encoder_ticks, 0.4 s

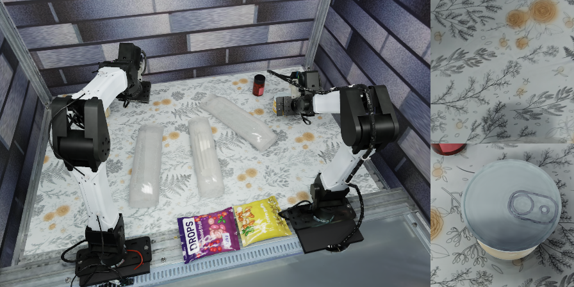R joints -6 84 42 -1 0 0, 390 -344 99, 72 -7 -69, -10 -100 0, 93. L joints -16 105 90 -41 -7 2, 464 189 175, 57 -4 -82, -24 -96 -12, 50. Camera -355 103 851, 63 -14 -76, -21 -98 0
1984,3008,2525,2037,2048,2048,93,1861,3241,3073,1586,1972,2069,50

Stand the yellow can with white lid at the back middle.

1977,3005,2455,2174,2044,2045,94,1773,3158,2991,1600,1927,2086,50
